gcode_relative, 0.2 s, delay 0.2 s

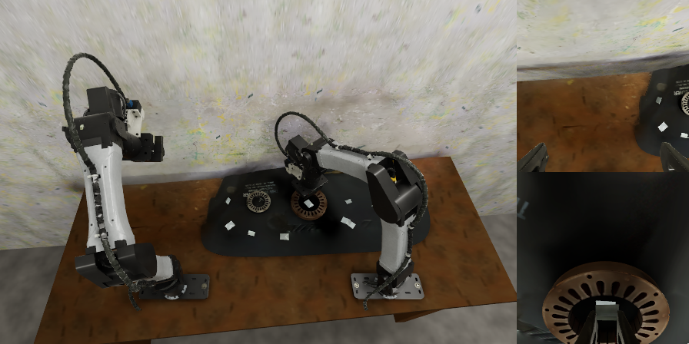R 292 -99 38, 0 1 -100, 57 -82 -1, 19. L 270 358 310, 47 2 -88, 1 -100 -1, 93. Camera -200 49 929, 55 1 -84, 0 -100 -2

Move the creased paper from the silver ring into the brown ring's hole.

T1 G91 G1 X0.4 Y0.1 Z1.5 A-0.3 B-0.2 C0.1 S25.8
